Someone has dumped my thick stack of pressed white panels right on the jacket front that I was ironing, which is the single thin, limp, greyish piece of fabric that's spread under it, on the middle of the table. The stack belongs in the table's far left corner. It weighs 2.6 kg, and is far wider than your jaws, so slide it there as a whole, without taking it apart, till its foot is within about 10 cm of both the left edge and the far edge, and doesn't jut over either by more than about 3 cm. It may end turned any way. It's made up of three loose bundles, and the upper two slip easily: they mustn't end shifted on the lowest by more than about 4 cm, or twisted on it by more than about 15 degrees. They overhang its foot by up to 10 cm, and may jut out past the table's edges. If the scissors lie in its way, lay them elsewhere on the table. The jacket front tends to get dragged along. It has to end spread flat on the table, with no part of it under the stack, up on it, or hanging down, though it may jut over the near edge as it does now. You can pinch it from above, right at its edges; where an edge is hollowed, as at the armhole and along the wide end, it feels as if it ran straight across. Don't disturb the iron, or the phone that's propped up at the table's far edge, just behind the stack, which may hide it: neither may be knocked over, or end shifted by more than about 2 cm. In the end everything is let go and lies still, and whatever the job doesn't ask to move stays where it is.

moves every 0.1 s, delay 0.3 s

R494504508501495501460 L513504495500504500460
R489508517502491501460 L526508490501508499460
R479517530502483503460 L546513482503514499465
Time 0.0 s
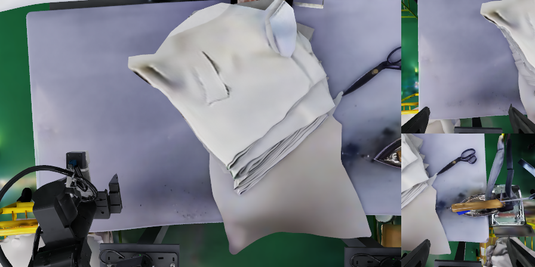C592 R634728221498588547600502501092 L440728221499589546600501500092

R470526537501477504460 L559513477505518499483
R465531540501473505460 L566517474505519498492
R463532539502471505479 L565520475505518498500
R462531538503470505500 L562524476504517498500
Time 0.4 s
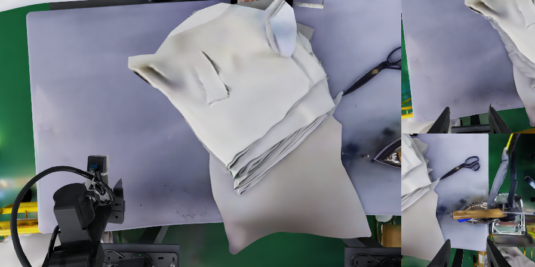C592 R630731230492586550599502512021 L454734216508589544599499483036

R461532537503469505500 L560526476503516498500
R461534535503469506500 L558529477503515498500
R461535534503469506500 L558531478503514498500
R461535533504469506500 L556534479502514498500
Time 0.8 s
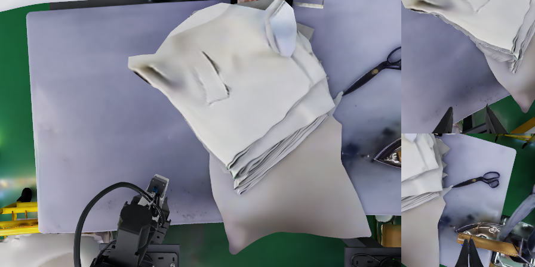C592 R621741245475584549592504539000 L478743207523587543589499455036

R461533533505469506500 L554536481502514498500
R461529533507469506500 L553541483502515499500
R462526534509468506500 L552546483502516500500
R462528532509468507500 L549551484502517500500
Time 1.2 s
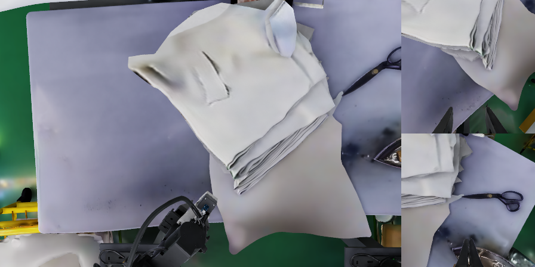C592 R611756257459582539577509563000 L500755199536585539576498435036

R463532531509468507500 L546554485502518500500
R464535527509469507500 L541559487502517501500
R464537523509469507500 L539563487501516502500
R465539518509469507500 L531564489500511502500
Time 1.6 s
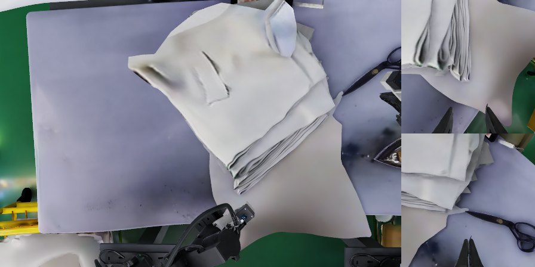C592 R602768268445579528555509583000 L519772194546582533561498421036

R467541516509469508500 L525563491499507502500
R471538512508478507500 L516555494499503502500
R475535509507486506500 L511547496499502502500
R480524505505492504500 L507532497
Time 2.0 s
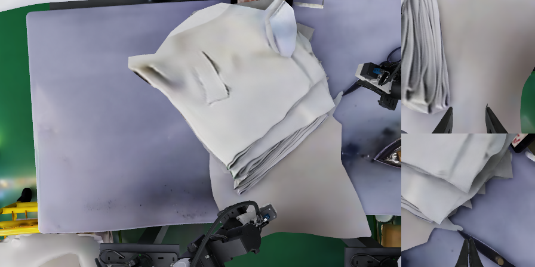C592 R593784276436575514528506596000 L531793192550582530551500414036

R483519500502495504500 L505522498
R487515497499497503500 L499519496498500503500
R491513494497498503500 L494519494497500505500
R492511493497498503500 L493518493497500505500
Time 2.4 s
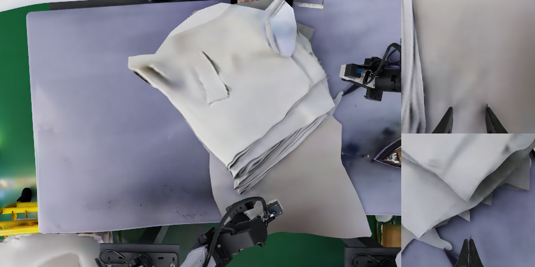C592 R588793279433573513518499598000 L536803193552580530549500413036

R493509494497498503500 L493517493497500505500
R493509494497498503500 L493517493497500505500
R493508494497498503500 L493517493497500505500
R494507494497499503500 L493517493497500505500
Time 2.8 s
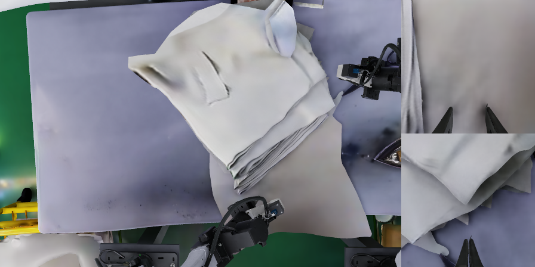C592 R587794279433573512517499598000 L536803193553580530549500413036

R495504496 L493517493497500505500
R497502498 L493517493497500505500
L493517493497500505500
L493517493497500505500
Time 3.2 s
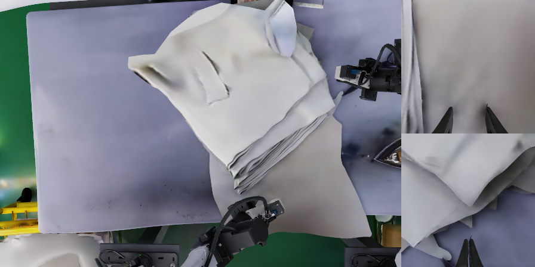C592 R586796278431571510516502599000 L536803193553580530549500413036

L493517493497500505500
L493517493497500505500
R496506500 L493517493497500505500
R492512500 L493517493497500505500
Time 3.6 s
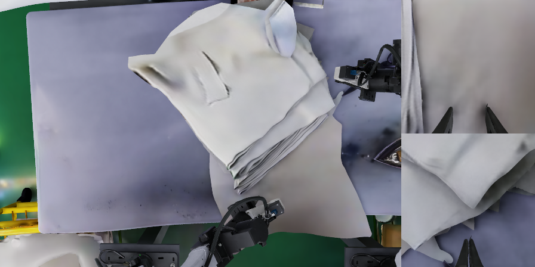C592 R585796278430571509516503599000 L536803193553580530549500413036

R485514499 L493517493497500505500
R480514499 L493517493497500505500
R481511499 L493517493497500505500
R485508499 L493517493497500505500
R486513494496500498500 L493517493497500505500
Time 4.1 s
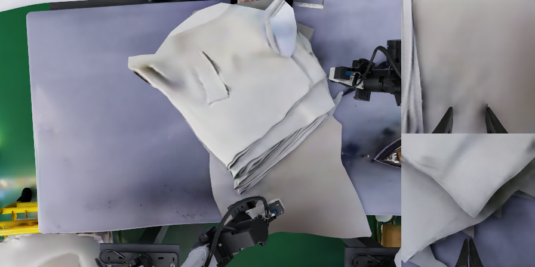C592 R581799278430570510515501599000 L536803193553580530549500413036

R484519488494498497500 L493517493497500505500
R485518487495498497500 L493517493497500505500
R485518488495498498500 L493517493497500505500
R485517488495498498500 L493517493497500505500
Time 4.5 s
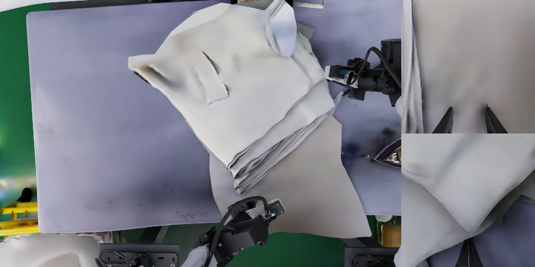C592 R580800279430570511517501599000 L536803193553580530549500413036

R486517488495498497500 L493517493497500505500
R486517488495497497500 L493517493497500505500
R486517488495497497500 L493517493497500505500
R486517488495497497500 L493517493497500505500
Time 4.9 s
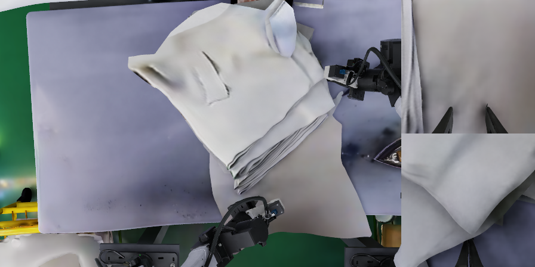C592 R580800279430570511517502598000 L536803193553580530549500413036

R486517488495497497500 L493517493497500505500
R486517488496497497500 L493517493497500505500
R486517489496497497500 L493517493497500505500
R486517488495497497500 L493517493497500505500
R486517488495497497500 L493517493497500505500
R486517488495497497500 L493517493497500505500
R500500500500500500500 L493517493497500505500
L493517493497500505500
L493517493497500505500
R499501499 L493517493497500505500
R499501499 L493517493497500505500
R499506498499499499500 L493517493497500505500
R499511497499498498500 L493517493497500505500
R499514495497498497500 L493517493497500505500
R499518492496498496500 L493517493497500505500
R498517494497498496500 L493517493497500505500
R499517494497498496500 L493517493497500505500
R499517494497498496500 L493517493497500505500
R498517494496499496500 L493517493497500505500
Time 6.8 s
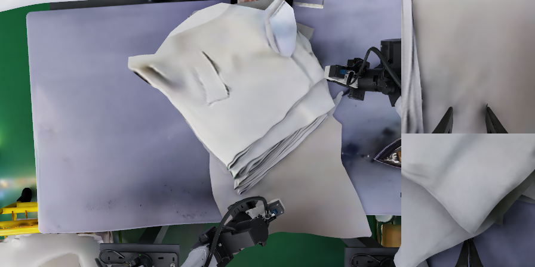C592 R580800279429570511517501599000 L536803193553580530549500413036

R499517494496499496500 L493517493497500505500
R499517494496499496500 L493517493497500505500
R498517494497499497500 L493517493497500505500
R499516494497499497500 L493517493497500505500
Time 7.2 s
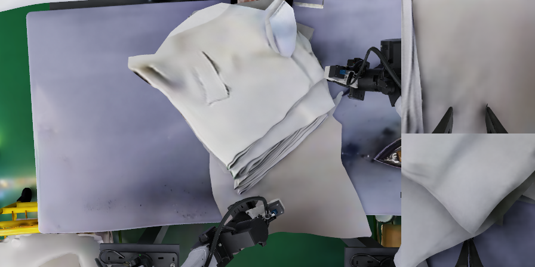C592 R580800279429570511517501599000 L536803193553580530549500413036

R499517494497499496500 L492517493497500505500
R499516494497499497500 L493517493497500505500
R499516494497499497500 L493517493497500505500
R499516494497499497500 L493517493497500505500
R499516494497499497500 L493517493497500505500
R492523484493497497500 L493517493497500505500
R485529474489496498500 L492517493497500505500
R473532468487494498500 L493517493497500505500
R461535461485493499500 L493517493497500505500
R455535460485493499500 L493517493497500505500
R448534460486493499500 L493517493497500505500
R445534459486492499500 L493517493497500505500
R445534457486492500500 L492517493497500505500
R451534457486492500500 L493517493497500505500
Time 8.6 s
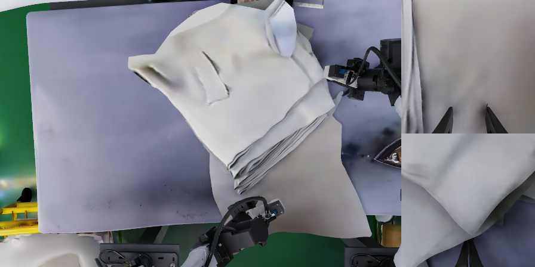C592 R579800279430571511518502598000 L536803193553580530549500413036

R500500500500500500500 L493517493497500505500
R500500500 L492517493497500505500
R497502498 L492517493497500505500
R497503496 L492517493497500505500
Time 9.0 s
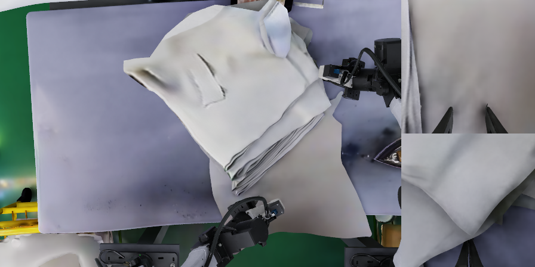C592 R577800280430571512518501598000 L536803193553580530549500413036

R478519473489495501500 L492517493497500505500
R460534449480490502500 L492517493497500505500
R453533450482490502500 L492517493497500505500
R446532449483489502500 L492517493497500505500
R433530447485489503500 L492517493497500505500
R422530443485488503500 L492517493497500505500
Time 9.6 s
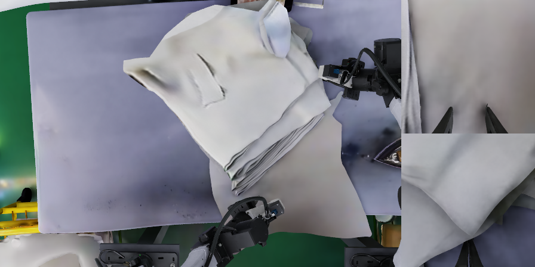C592 R576800279431571511517502598000 L536803193553580530549500413036

R412530438485486504500 L492517493497500505500
R409530434484486504500 L492517493497500505500
R410529433484486504500 L492517493497500505500
R415529433483487503500 L492517493496500505500
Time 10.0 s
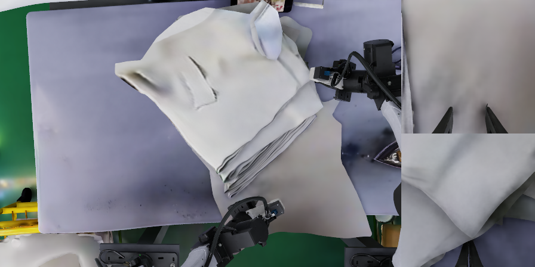C592 R567800278430571510515501599000 L536803193553580530549500413036

R500500500500500500500 L492518493496500505500
R500500500500500500500 L492517493497500505500
R506501500 L492517493497500505500
R506501500 L492517493497500505500
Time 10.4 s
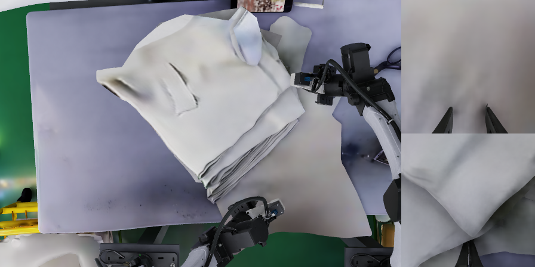C592 R557800275429570508513501599000 L536803193553579530549500413036

R506501500 L492517493497500505500
R505501500 L492517493496500505500
R484517477491495501500 L492517493496500505500
R462533453483490502500 L492517493497500505500
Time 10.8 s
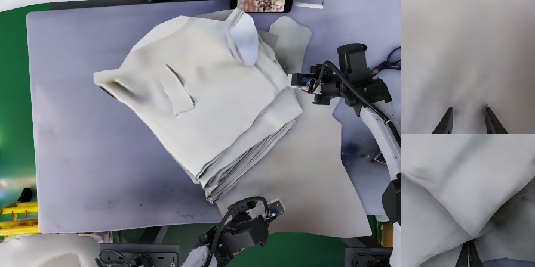C592 R557800275429570508511500599000 L536803193553579530549500413036

R445533453483490503500 L492517493497500505500
R429532452483489504500 L492517493497500505500
R409533449484488505500 L492517493496500505500
R396534445484486506500 L492517493496500505500
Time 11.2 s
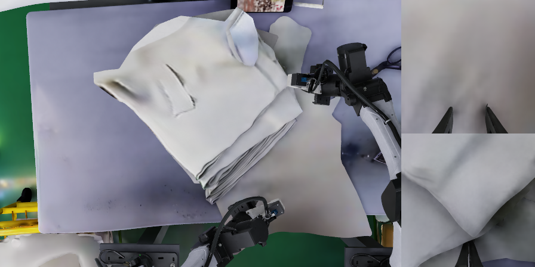C592 R557800275429570507511501599000 L536803193553579530549500413036

R395536441483486506500 L492517493497500505500
R401536439482486505500 L492517493497500505500
R442521467490494504500 L492518493497500505500
R483505499498501503500 L492518492496501505500
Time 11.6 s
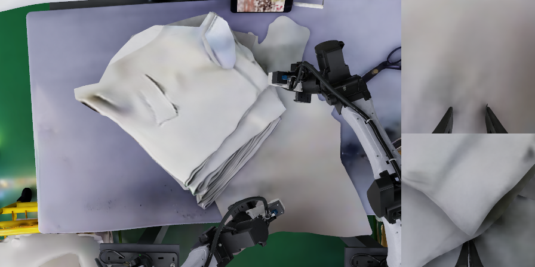C592 R537800276425566504506501600000 L536803193553579530550500413036

R500506503497503501500 L492518492496501505500
R504507502497503500500 L492517492496500505500
R504506502497502500500 L492517493497500505500
R504506502497502500500 L492517493497500505500
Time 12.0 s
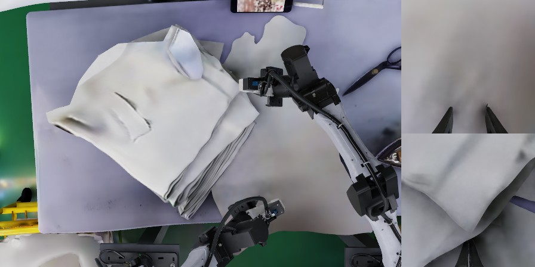C592 R525800273422563500502502600000 L536803193553579530550500413036

R504506502 L492517493496500505500
R504506502 L492518492496500505500
R504506502 L492517492496500505500
R504506502 L492517493496500505500
R504506502 L492517493496500505500
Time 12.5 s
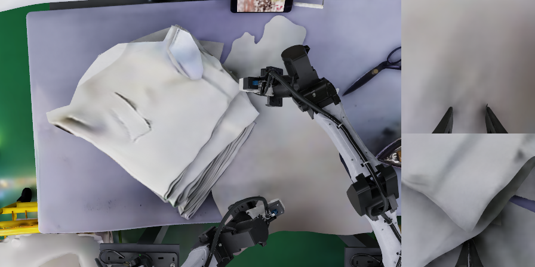C592 R525800273422562500503503600000 L536803193553579530550500413036

R503506502 L492517493496500505500
R503506502 L492517493497500505500
R503505502 L492517493497500505500
R503505501 L492517493496500505500
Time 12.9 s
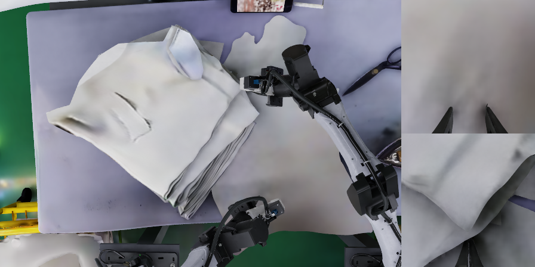C592 R525800273421561499503505600000 L536803193553579530550500413036

R503505501 L492517492496500505500
R503505501 L492517492496500505500
R503505501 L492517493496500505500
R503505501 L492517493496500505500
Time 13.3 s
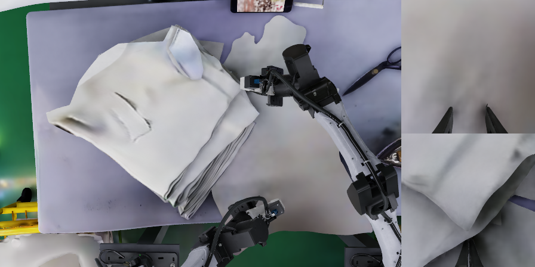C592 R525800273421561499503506600000 L536803193553579530550500413036

R503505501 L492517493497500505500
R503505501 L492517493497500505500
R503505501 L492517493496500505500
R503505501 L492518492496500505500
R519496501501501498540 L503501502501500497540
R536486500501501498540 L514485511506500490540
R541478489499503498540 L510471509504499493535
R500500500500500500540 L500500500500500500516
R500500500500500500532 L500500500500500500508
R497502510502501502512 L503500502
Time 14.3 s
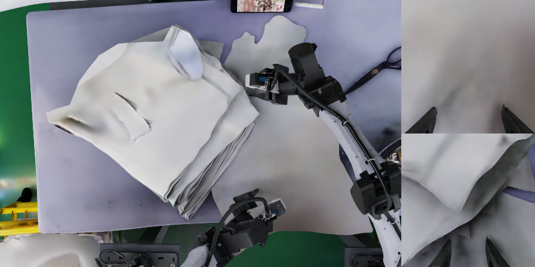C592 R530802274420561501505506600048 L538802194556577532550500413083

R499502503 L501501500
R499501502
R499501502
R499501502
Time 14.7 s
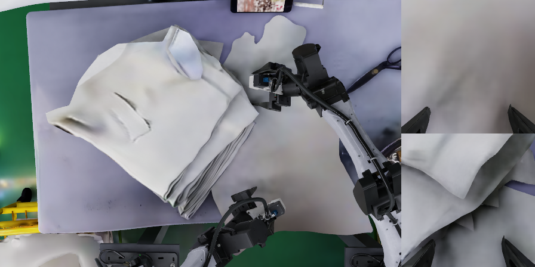C592 R530802273421561499505508600079 L538801194556577532550500413090

R508484512504503501500 L512485506502500495500
R518468521507506502500 L523468511504500491500
R524460511506508501500 L520452511504499492500
R530453500506511500500 L516438510503497493500
R532446476504515497500 L500419507501494495500
R527441456504518497500 L489405508501491495500
R511440440504518498500 L475401509501489495500
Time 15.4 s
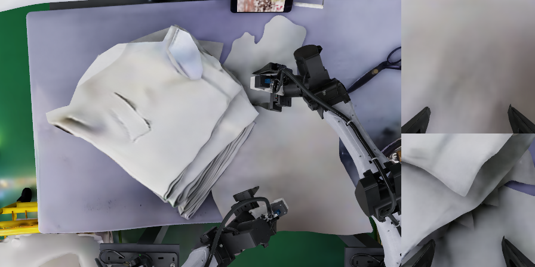C592 R534802271421561502508507599080 L538796194555578532550500413090

R495440434506517500500 L464404511502487494500
R479447432506517501500 L450416511501487496500
R474456434505518502500 L444424509501487496500
R467469442504520502500 L439431507501488497500
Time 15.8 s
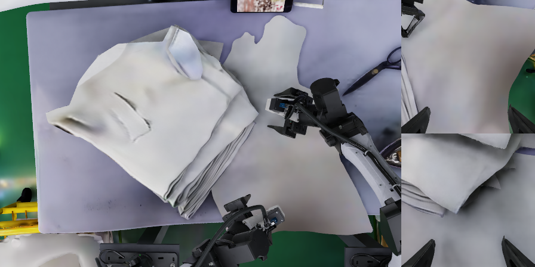C592 R542799251430570514526506596080 L528772193548582531556500417090

R461477449504521502500 L436435504501490497500
R457482467505520503500 L440443502501493497500
R456482482505520504500 L445450500502495497500
R461481501505518506500 L457460499502499497500
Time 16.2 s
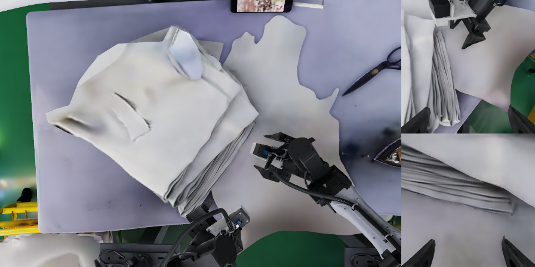C592 R531800225437575523538503592080 L503753194537586535569500428090

R465483510504515506500 L466466498502501498500
R475481511504510506500 L484475499503504497500
R485481509503506505500 L497481499504505496500
R491482507503503504500 L503486499504505496500
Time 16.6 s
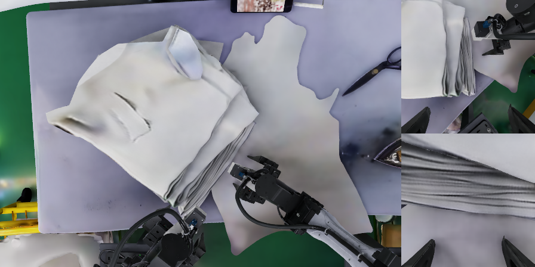C592 R520803218443575534552501586080 L484743194531588536576499435090

R491481506503501505500 L502486499504503497500
R491481506503500505500 L501486499504502497500
R492481506503500505500 L501487499504501497500
R492481506503500505500 L501489499503501497500
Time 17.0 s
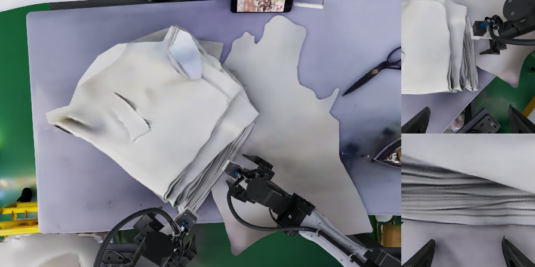C592 R518803218445575537556500583080 L483741194533588535574499433090

R492482506502500504500 L500494500
R492482505502500504500 L500497500
R493483504502500504500
R495487502501499503500
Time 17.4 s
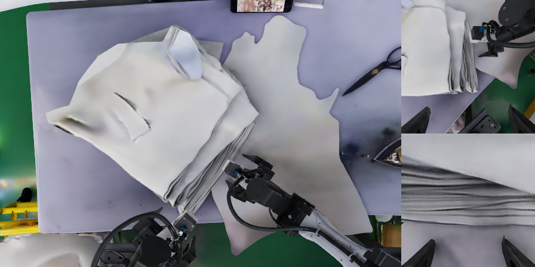C592 R518802219445574538556500583080 L483738194535586538573500432090

R496489501501499503500
R496489501501499503500
R497490500
R497490500
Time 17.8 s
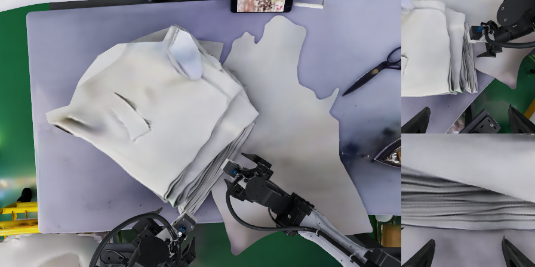C592 R517801220444573538556500583080 L483738194536586538573499432090

R498492500
R498496500
hold
hold
hold
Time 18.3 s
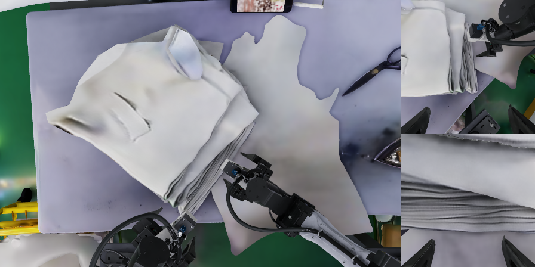C592 R516798220443572539556500583080 L483738194536586538573499432090

R494503507
R488506515501500501500
R483510516501500502500
R486523513500499501500
R487530508498497499500
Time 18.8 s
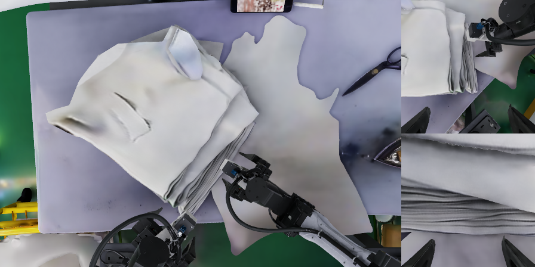C592 R513795222439569540556500583080 L483738194536586538573499432090

R481525507499496500500
R474519509500494502500
R468518511501493502500
R462521513501491503500
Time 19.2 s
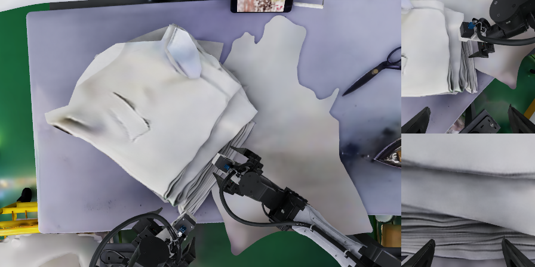C592 R508797225437566541555501583080 L483738194536586538573499432090

R459523513501490502500
R459526513500489502500
R460529511500489501500
R461532509499488500500
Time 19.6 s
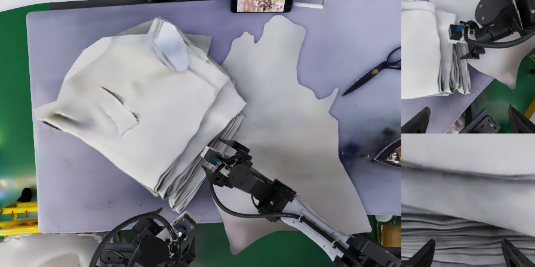C592 R498797232433562542553501585080 L483738194536586538573499432090

R462535508499488500500
R464537505498488499500
R467539502498489499500
R473541498497489498500
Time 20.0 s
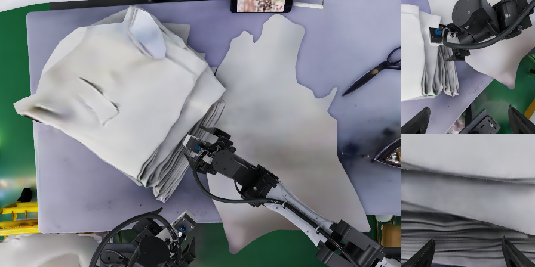C592 R486797240429557540549500587080 L483738194536586538573499432090

R477542496497490498500
R483542492496491497500
R487541489496491497500
R499526490496493497500
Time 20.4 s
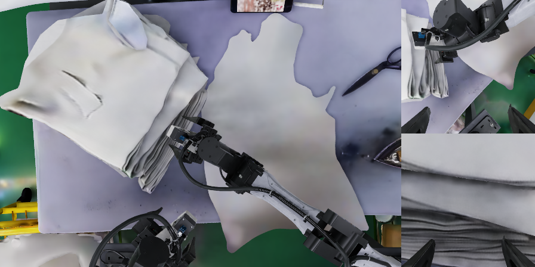C592 R476798246425554538545499589080 L483738194536586538573499432090

R509511493497495498500
R509512492497495497500
R508513491497496497500
R506513492497497497500
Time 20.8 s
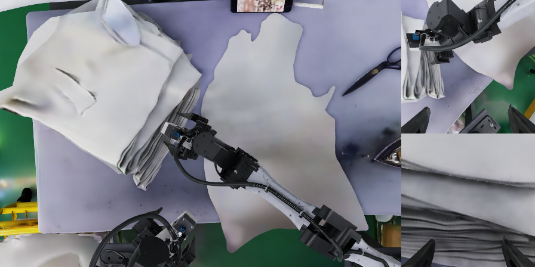C592 R474798247424553537543499590080 L483738194536586538573499432090

R506513492497497497500
R506513492497498497500
R505513492497498497500
R504513494497498497500
